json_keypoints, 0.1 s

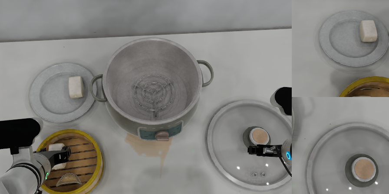R 272 -264 112, 27 -6 -96, -22 -98 0, 62. L 341 228 83, 50 -2 -87, -2 -100 1, 44. Camera 112 37 796, 44 -5 -90, -12 -99 0
{"right": {"points": [240.0, -256.6, 227.8, 280.9, -223.8, 112.4, 263.2, -303.5, 112.3]}, "left": {"points": [281.2, 230.3, 187.6, 340.1, 196.0, 83.7, 341.6, 259.6, 83.1]}}

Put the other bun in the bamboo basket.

{"right": {"points": [239.9, -256.7, 227.9, 280.9, -223.7, 112.5, 263.2, -303.7, 112.4]}, "left": {"points": [313.1, 223.3, 206.4, 373.1, 189.2, 103.1, 374.9, 253.6, 102.9]}}
